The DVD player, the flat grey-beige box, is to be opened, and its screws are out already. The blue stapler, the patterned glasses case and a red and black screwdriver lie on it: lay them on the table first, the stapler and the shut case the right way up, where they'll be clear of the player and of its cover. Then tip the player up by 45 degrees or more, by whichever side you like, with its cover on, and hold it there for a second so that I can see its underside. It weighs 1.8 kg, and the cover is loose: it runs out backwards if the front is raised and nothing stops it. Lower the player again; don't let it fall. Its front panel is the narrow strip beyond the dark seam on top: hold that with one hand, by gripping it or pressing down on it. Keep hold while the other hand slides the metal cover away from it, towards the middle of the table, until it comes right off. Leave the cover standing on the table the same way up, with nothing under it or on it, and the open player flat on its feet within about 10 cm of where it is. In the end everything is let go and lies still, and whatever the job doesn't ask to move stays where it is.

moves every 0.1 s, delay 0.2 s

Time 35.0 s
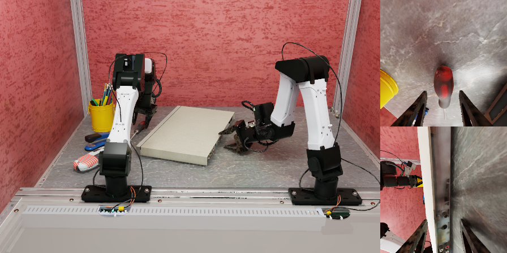C524 R529657573420537547536593488053 L450658612483599504594517471053

R492515501498502498500 L506440488498502493500
R491516501496502497500 L505446473496503490500
R491517501496503496500 L500459452491503489460
R493518501495503496500 L497454446492504488460
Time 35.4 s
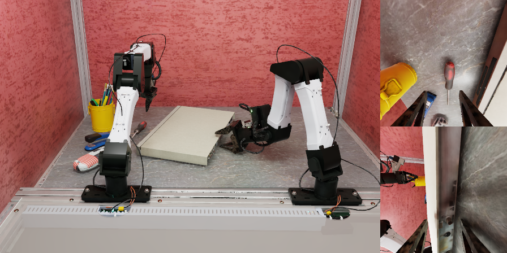C524 R525656575418534547534594492053 L451641615486598511595517473053

R495516501495503496500 L498460452495504489467
R497513501494503495500 L501473461496504489486
R496509501495503495500 L505488475497504492500
R494506501496503495500 L507496486497504494500
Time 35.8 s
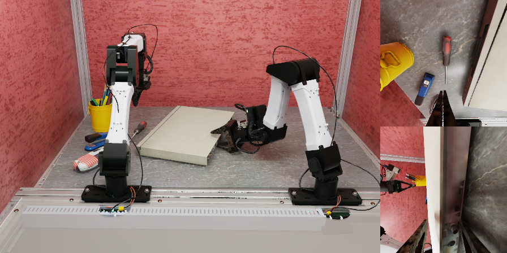C524 R521656576418533547533594492053 L447631600494600501596506472000

R497506499496502495471 L508495494500503495500
R498507498497502495471 L507493496501503496500
R498501499499501497483 L507492496501503496500
R498501499499501497483 L506491497501503497500
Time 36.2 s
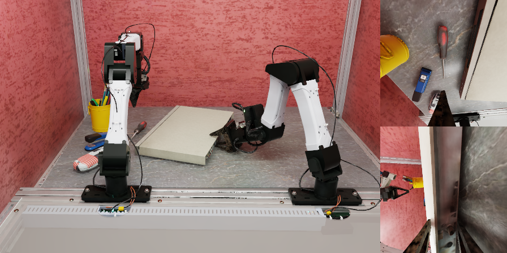C524 R521658576420536548535593488042 L448632598497600498596502470000

R498501498499500497483 L505491497502502497500
R498501498499500497490 L504491497
R499501498499500497490 L503492497
R500502498 L501495499
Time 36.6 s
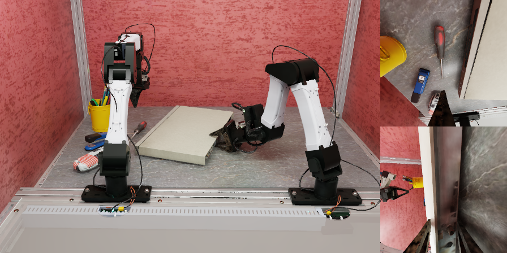C524 R520658576420536548535593488041 L449631597500600498595500469000

R500502498 L500500500
R500502498 L500503500
R500503498 L500503500
R501503498 L500503500
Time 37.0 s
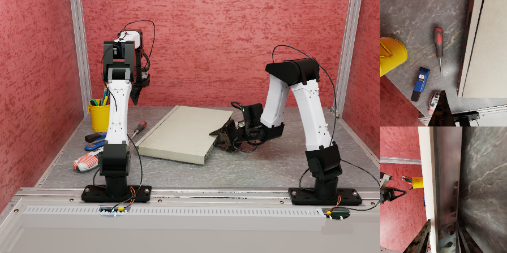C524 R520657576420537548536593488041 L449629597500600500595500468000

R501503498 L500503500
R501504498 L500503500
R501504498 L500503500
R501504498 L500503500
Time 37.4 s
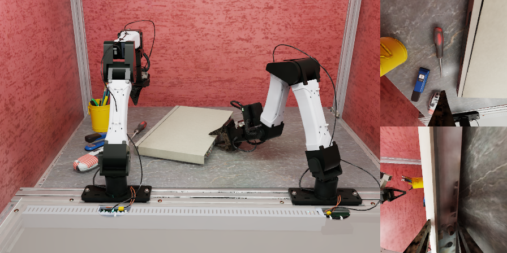C524 R520657576421537548536592488041 L449629597500600500595500468000

R501504498 L500503500
R501504498 L500503500
R501504498 L500503500
R501504498 L499503500
R501504498 L499503500
R501503498 L500503500
R501503499 L500503500
R501503498 L500502500
R501503498 L499502500
R501503499
R501503498
R501503499
R501503499
R501503499
R501503499
R501502499
R501502499
R500495500499500498490
R500487500499500496490
R500475501497500491490
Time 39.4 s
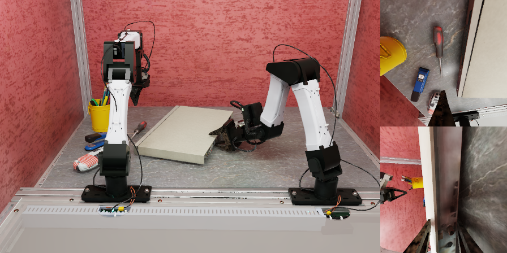C524 R520657576421537548536592488041 L449630597500600499595500468000

R500466501496500488490
R499457502495500485490
R498451503495501485490
R495446505495501484490
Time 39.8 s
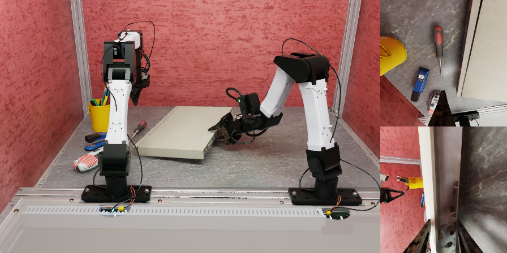C524 R519652576425548546546587484041 L449630597500600499595500468000

R493443506495501484490
R490441507495501484490
R488439508496502485490
R484439509497502486490
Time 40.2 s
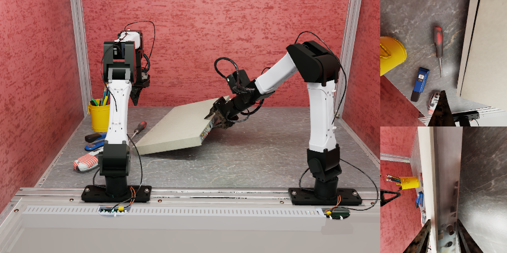C524 R516640577436565541563575479041 L449630597500600499595500468000

R479440513497503487490
R476443515498503488490
R475445516499503489490
R479452515500503492490
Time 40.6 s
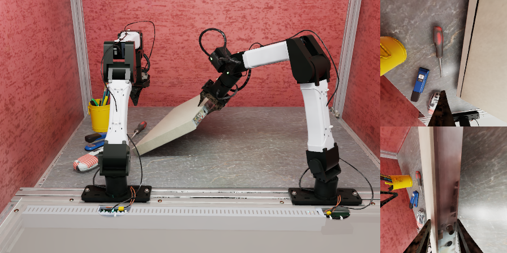C524 R511627578452581534578557475041 L449630597500600499595500468000

R482457514502503494490
R489465511504504499490
R494471509505504503490
R497474508506504506490
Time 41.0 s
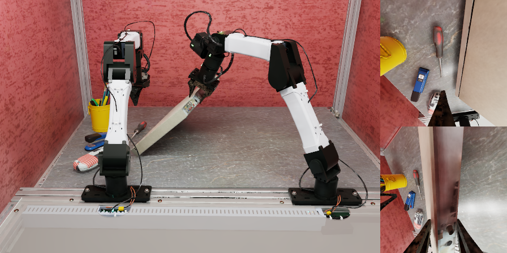C524 R504619580466590527587541472041 L449630597500600499595500468000

R496474509507504506490
R496474509507504506490
R496474509507504506490
R496474510506504507490
R497477510506504506490
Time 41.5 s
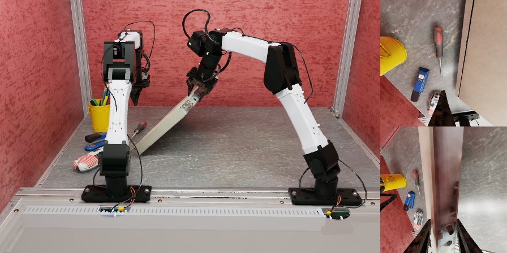C524 R504618580467590527587540472041 L449630597500600499595500468000

R496479511506504507490
R495481512506504507490
R495482512505504507490
R495483512505504507490
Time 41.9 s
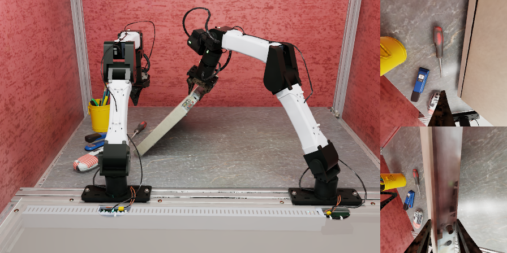C524 R504617579467590527587540473040 L449630597500600499595500468000

R496484511505503506490
R496489508504503505490
R497490507503503505490
R497490507503503505490
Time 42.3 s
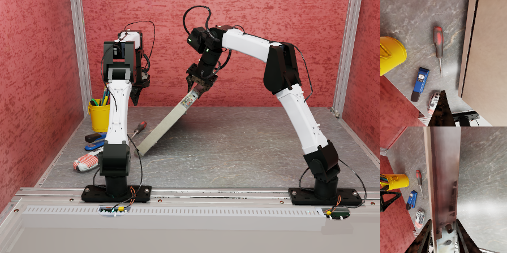C524 R504615580466589529587542473039 L449630597500600499595500468000

R497491507503502504490
R498492506503502504490
R499493505502501503490
R500495505502501502490
